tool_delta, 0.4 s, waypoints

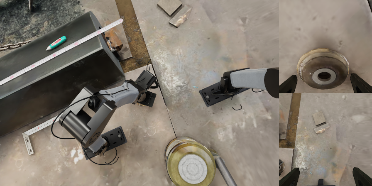R 200 440 387, -17 88 45, 93 -1 37, 92. L -113 834 97, 0 100 0, 95 0 -32, 91. Camera 855, -15 98 14, 99 15 0

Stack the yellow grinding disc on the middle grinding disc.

R500500500 L515506472496510499501
